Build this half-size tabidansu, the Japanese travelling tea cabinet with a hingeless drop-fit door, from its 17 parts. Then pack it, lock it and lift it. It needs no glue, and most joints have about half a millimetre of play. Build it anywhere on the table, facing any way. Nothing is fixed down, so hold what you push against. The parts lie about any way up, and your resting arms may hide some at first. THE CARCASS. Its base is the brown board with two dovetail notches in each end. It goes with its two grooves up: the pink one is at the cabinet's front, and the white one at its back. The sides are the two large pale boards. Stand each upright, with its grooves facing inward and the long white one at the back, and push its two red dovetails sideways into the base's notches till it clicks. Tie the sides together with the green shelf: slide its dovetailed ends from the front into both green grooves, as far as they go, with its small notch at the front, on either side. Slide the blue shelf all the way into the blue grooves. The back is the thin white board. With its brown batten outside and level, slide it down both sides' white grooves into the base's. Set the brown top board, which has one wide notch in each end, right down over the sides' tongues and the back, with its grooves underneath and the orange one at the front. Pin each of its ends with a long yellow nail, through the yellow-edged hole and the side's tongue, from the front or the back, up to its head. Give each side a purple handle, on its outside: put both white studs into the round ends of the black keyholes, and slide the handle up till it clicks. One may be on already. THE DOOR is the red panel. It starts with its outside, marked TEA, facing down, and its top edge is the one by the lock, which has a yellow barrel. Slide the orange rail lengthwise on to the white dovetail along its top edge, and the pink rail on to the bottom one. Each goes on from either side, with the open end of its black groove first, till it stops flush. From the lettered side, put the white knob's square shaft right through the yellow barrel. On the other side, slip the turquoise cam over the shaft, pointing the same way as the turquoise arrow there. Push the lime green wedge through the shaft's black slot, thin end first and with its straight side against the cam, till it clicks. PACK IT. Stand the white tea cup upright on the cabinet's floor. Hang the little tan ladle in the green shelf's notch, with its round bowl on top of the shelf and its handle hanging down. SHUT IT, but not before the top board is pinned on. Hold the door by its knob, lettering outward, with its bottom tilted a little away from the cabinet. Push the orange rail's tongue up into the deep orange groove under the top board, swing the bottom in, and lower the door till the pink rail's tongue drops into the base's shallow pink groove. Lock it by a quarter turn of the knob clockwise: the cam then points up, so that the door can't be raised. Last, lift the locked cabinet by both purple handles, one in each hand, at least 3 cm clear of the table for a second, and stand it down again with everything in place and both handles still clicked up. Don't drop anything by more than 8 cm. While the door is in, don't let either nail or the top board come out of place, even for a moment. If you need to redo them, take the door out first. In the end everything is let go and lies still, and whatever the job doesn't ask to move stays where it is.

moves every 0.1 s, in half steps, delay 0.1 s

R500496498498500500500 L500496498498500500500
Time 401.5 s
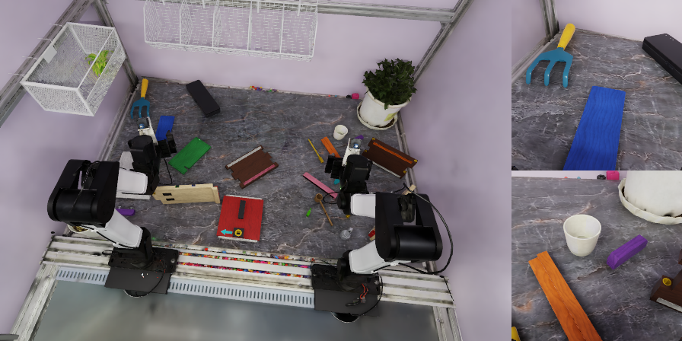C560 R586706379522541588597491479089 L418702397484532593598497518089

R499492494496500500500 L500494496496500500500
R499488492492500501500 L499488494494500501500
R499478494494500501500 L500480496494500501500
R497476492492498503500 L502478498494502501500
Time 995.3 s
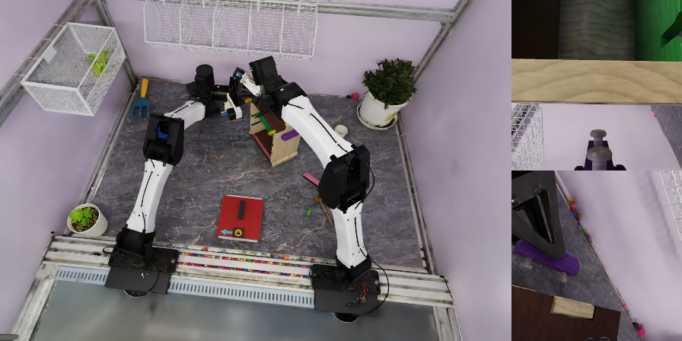C560 R516667418502559580550430551000 L508688433600500496500600499013

R502528514 L505496509504488500490
R501526512 L508494503502490500490
R503526512 L510488501504490500490
R503526512 L512478499506490497490
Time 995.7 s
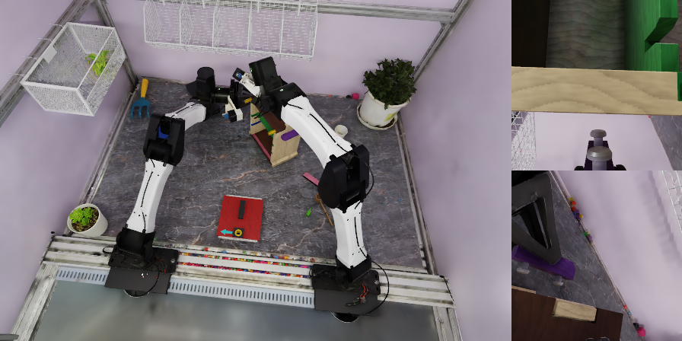C560 R516667418502559580550430551000 L509691432600501496499600496013

R503526512 L512470499508490497490
R501522510 L507464505512490497490
R499516506 L503460512512488497490
R496506500 L500462516512488497490
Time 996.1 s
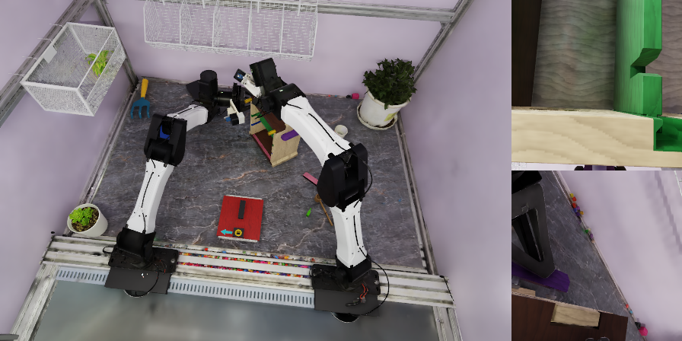C560 R517670420503560580550430551000 L511692429600501495498600494013

R496496498 L498464516512488497490
R498494498 L498464516512488497490
R498494498 L498464516512488497490
R500494498 L500468514510490497490
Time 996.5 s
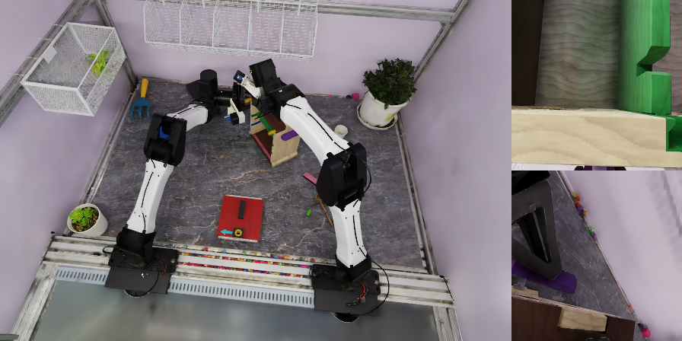C560 R516671420502561579550431552000 L511691430600501496499600495013

R500494498 L499478510508492497490
R500494498 L499494506
R500494498 L500504502
R500494500 L500508500
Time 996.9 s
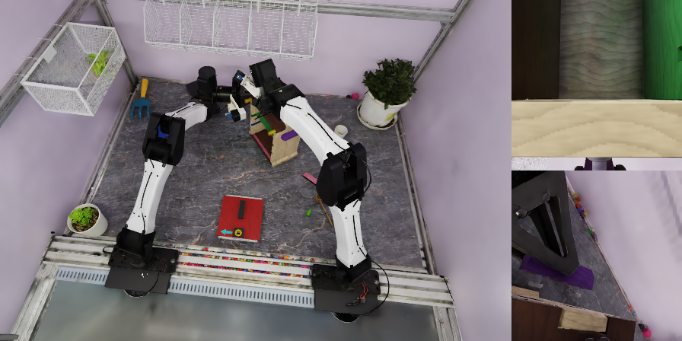C560 R516671420502561579551431552000 L511687431600500500500600500013

R500494498 L500506500
R500494500 L500504498
R500494500 L500504498
R500494500 L500504498
R500494500
R500494500
R500494500
R500494500
R502494500
R500494500
R500494500
R500494500
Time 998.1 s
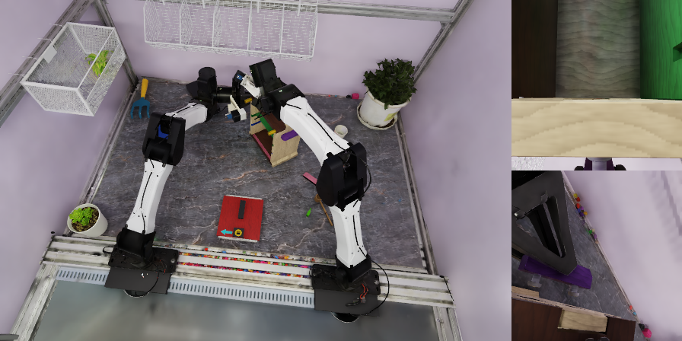C560 R516671420502561579551431552000 L511687431600500500500600499013

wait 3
R500506498
R500512498
R500518498
R502524498
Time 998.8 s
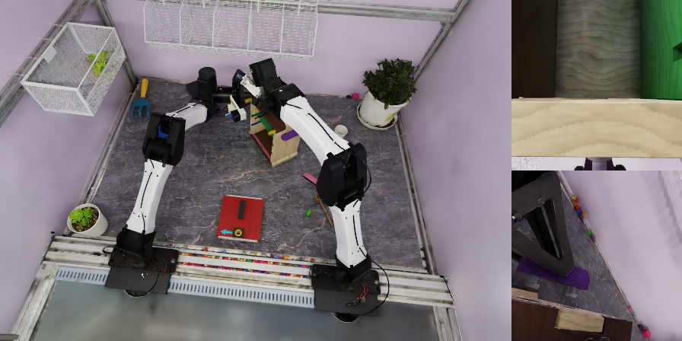C560 R516671420502561580551431551000 L511687431600500500500600499013

R502520498
R500508498
R502506496
R502506496
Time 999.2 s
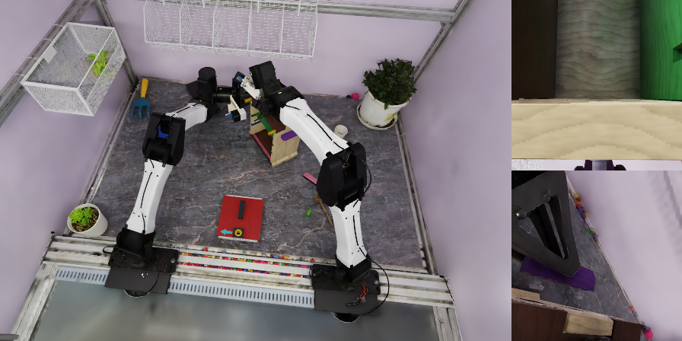C560 R516673420502561580551431551000 L511687431600500500500600499013

R504506496
R504506496
R504506496
R504506496
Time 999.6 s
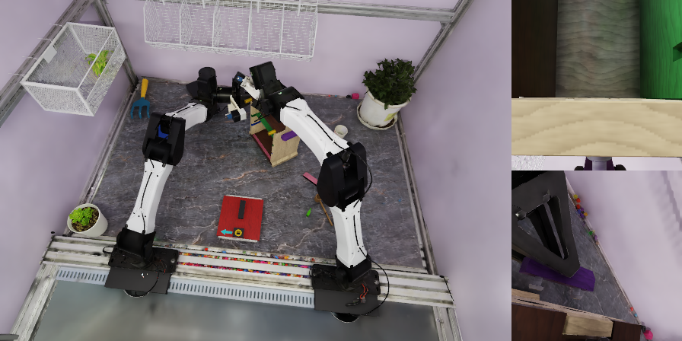C560 R516673420502560580551431551000 L511687431600500500500600499013

R502506498
R502506498
R502506498
R502506498
R502506498
R502506498
R502506498
R502506498
R502506498
R502506498
R502506498
R502504498
R502504498
R502504498
R502504498
R502504498
R502504498
R502504498 L500502498
R500504498 L499504494502502502490
R500504498 L501502492
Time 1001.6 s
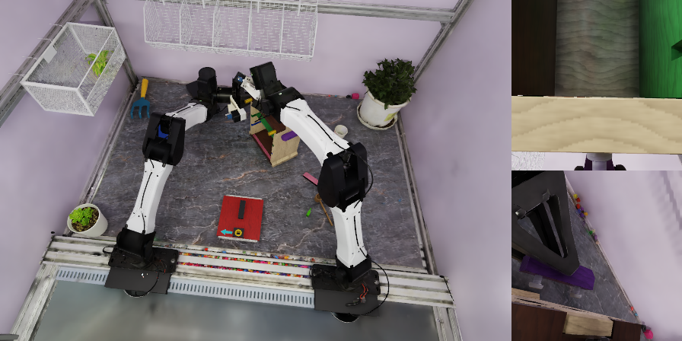C560 R516673420502560580551431551000 L510688431600500500500600499013

R500504500 L501496494
R502504500 L503492492
R502504500 L503488492
R500504500 L505486491
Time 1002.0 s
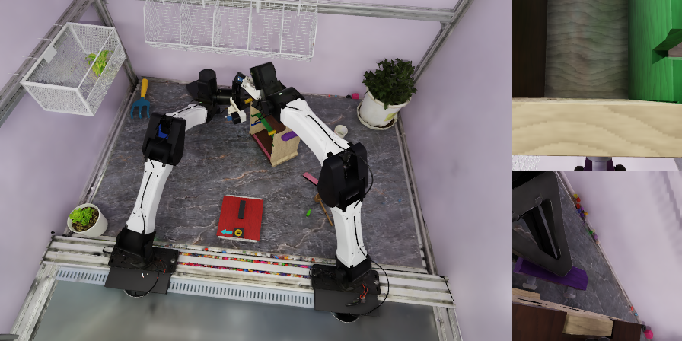C560 R516673420502560580551431551000 L510690431600501500499600499013

R500504500 L505480491
L505476493
L503476494
L504478496
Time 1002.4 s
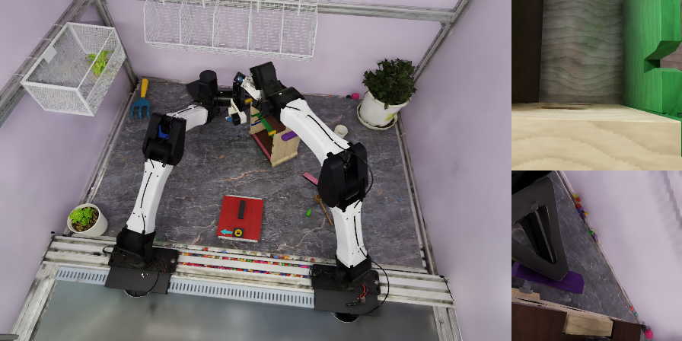C560 R516673420502560580551431551000 L511691430600501500499600498013

L502480498
L502480498
L502480498
L502480498
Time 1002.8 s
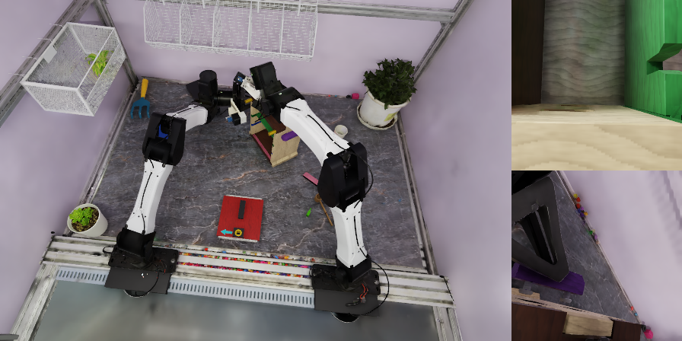C560 R516673420502560580551431551000 L511690430600501500499600498013

L502484498
L502494500
hold
L500506500
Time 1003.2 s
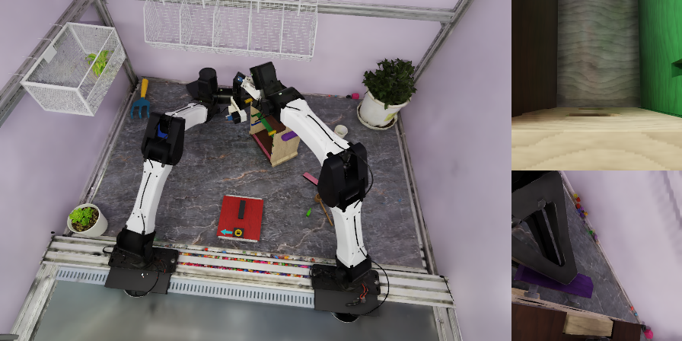C560 R516673420502560580551431551000 L511687429600500500500600501013

L500506500
L500506502
L500506502
L500504500
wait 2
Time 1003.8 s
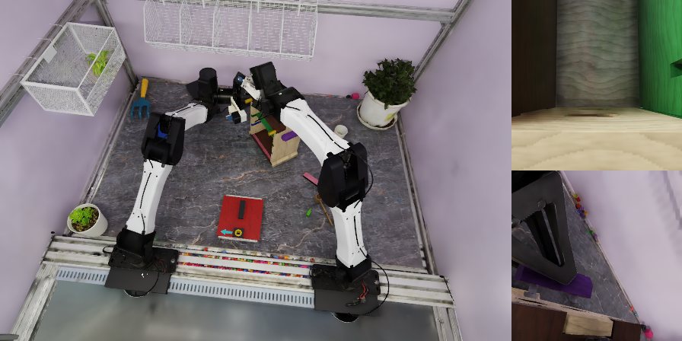C560 R516673420502560580551431551000 L511687429600500500500600501013

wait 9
L502504498
L502504496
L502504496
L501500494
L503494494
L501494494
L501492494
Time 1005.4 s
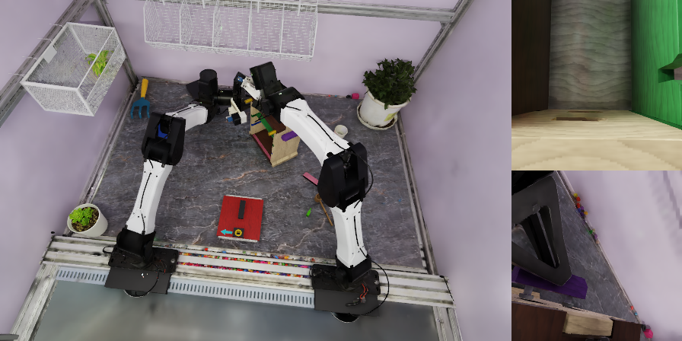C560 R516673420502560580551431551000 L511689429600501500499600499013

L501492494
L504490496
L506486495
L506482495
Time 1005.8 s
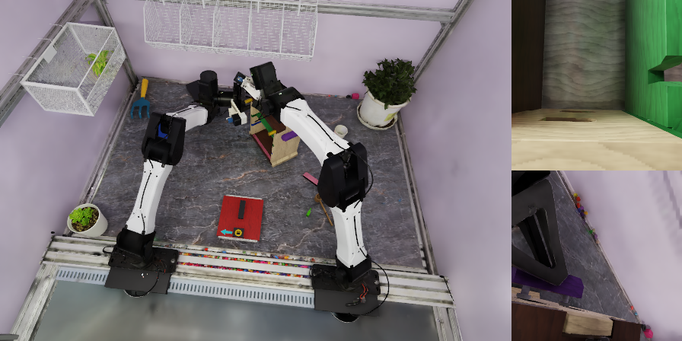C560 R516673420502560580551431551000 L511690429600501500499600498013

L507480493
L509478491
L509480489
L509482487
L508482485506502497490
L510484483506502497490
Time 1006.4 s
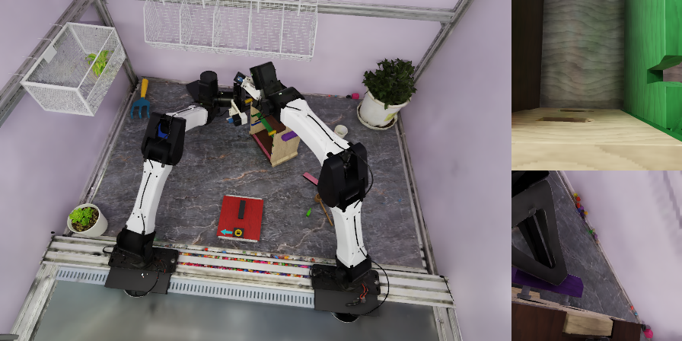C560 R516673420502560580551431551000 L511690429600502502498600498013

L510480483506504497490
L512478481506504497490
L514478480504506498490
L514478482504506498490
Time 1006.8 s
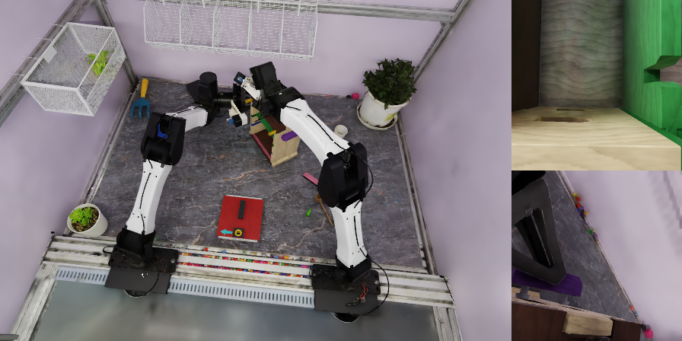C560 R516673420502560580551431551000 L511691429600502503499600498013

L514478482504508498490
L514478482504508498490
L514478482504508498490
L500500500500500500490
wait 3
L498498502
L497494506502502500490
L497490508504504498490
L497484510504504498490
L495488513504506498490
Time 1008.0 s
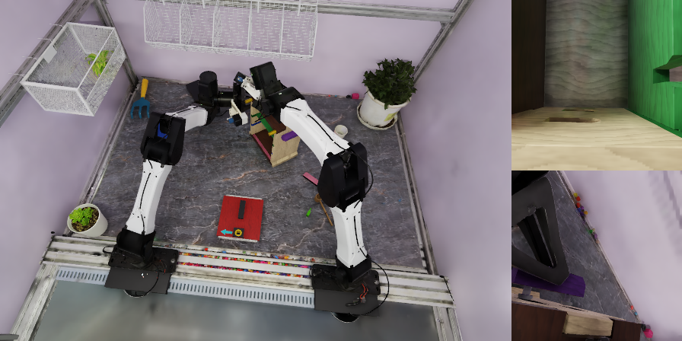C560 R516673420502560580551431551000 L511689429600501502499600500013

L492500515
L491504513
L493514509
L491530507
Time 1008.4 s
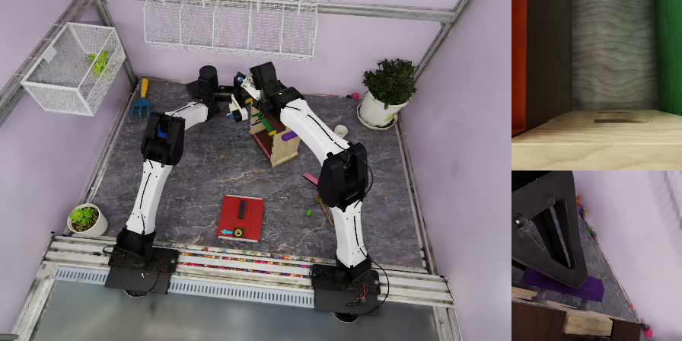C560 R517673420503560580551431551000 L512684429600499500501600503013

L493530507
L492530505
L494530505
L494530505
L492530505
L492530505
L494530505
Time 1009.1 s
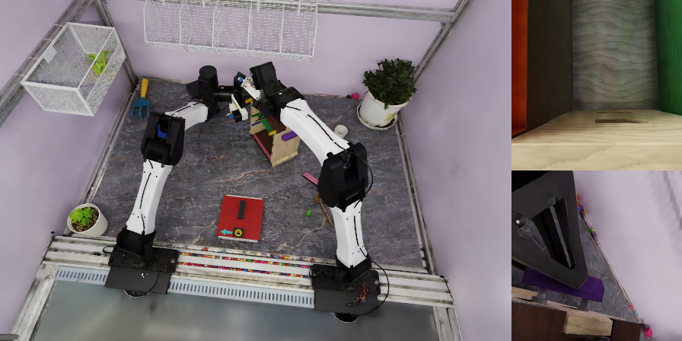C560 R517673420503560580551431551000 L512684429600499500501600503013

L494530505
L494528505
L494526505
L494524505
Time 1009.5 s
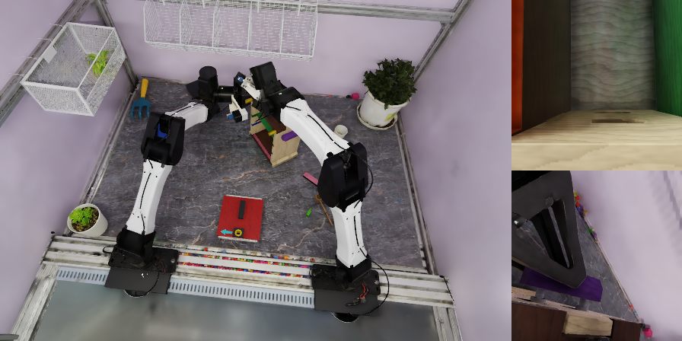C560 R517673420503560580551431551000 L512684429600499500501600503013

L496522504
L496520502
L496510502
L496500502
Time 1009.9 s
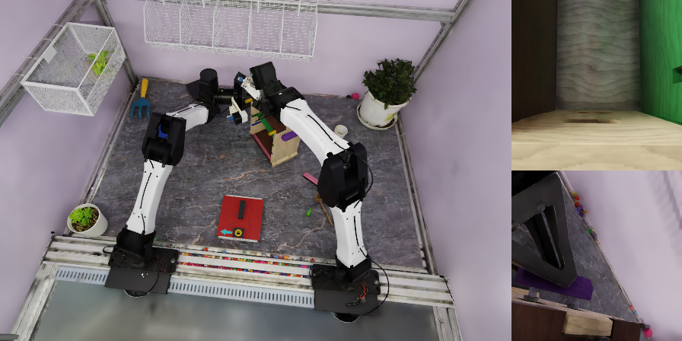C560 R517673420503560580551431551000 L512688429600500500500600500013

L496494504
L498494504
L500492502
L500494502
L500494502
L500494502
L500494502
L500494502
L500494502
L500494502
L500494502
L500494502
L500494502
L496494504502498498490
L493494509504496498490
L495494507504496498490
L496494504
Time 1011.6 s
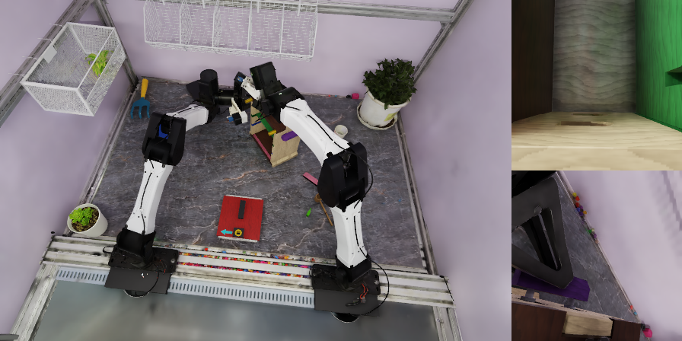C560 R516673420503560580551431551000 L512688429600500499500600500013

L496494504
L496496504
L496496504
L496498504
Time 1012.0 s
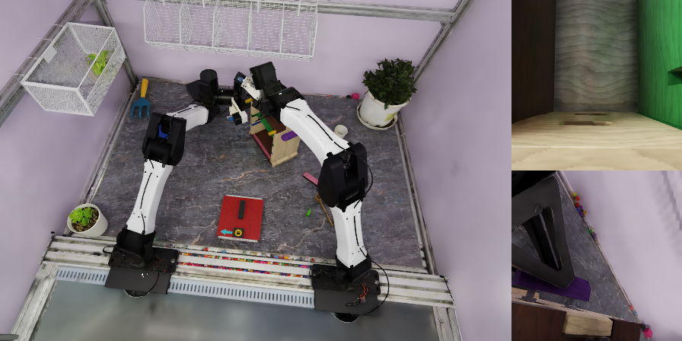C560 R516673420503560580551431551000 L512688429600500500500600501013

L496498502
hold
L496502500
L496504500
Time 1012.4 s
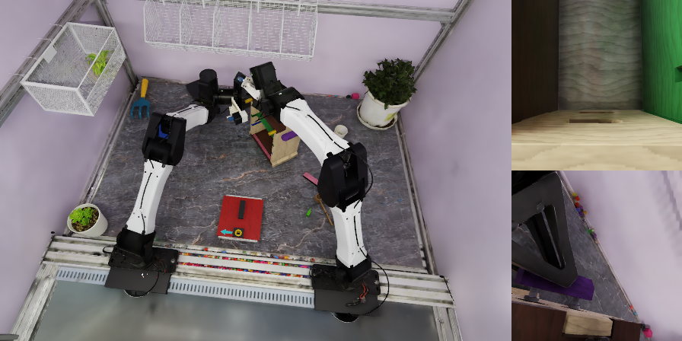C560 R516673420503560580551431551000 L512687429600499500501600502013

L496504500
L498504500
L498504500
hold
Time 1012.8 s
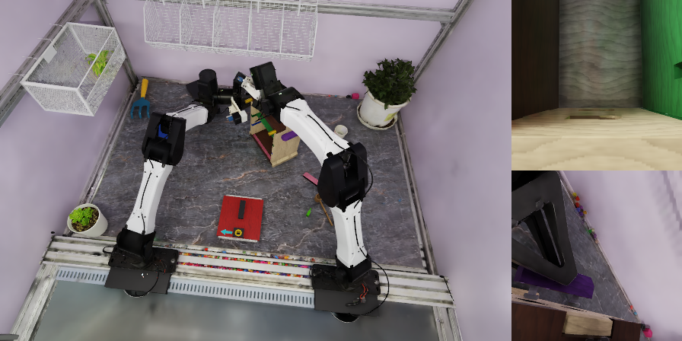C560 R516673420503560580551431551000 L511687429600499501501600502013

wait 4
L500502498498500500490
L500504498496500500490
L502500496
L502494496
L502494496
L502492496
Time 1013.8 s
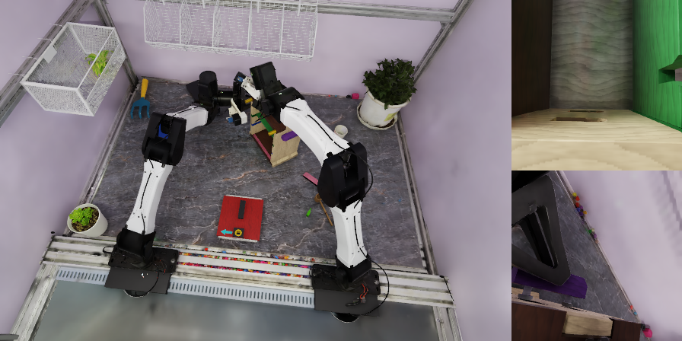C560 R516673420503560580551431551000 L511689429600499501501600499013

L502490496
L504488496
L506484497
L508480497
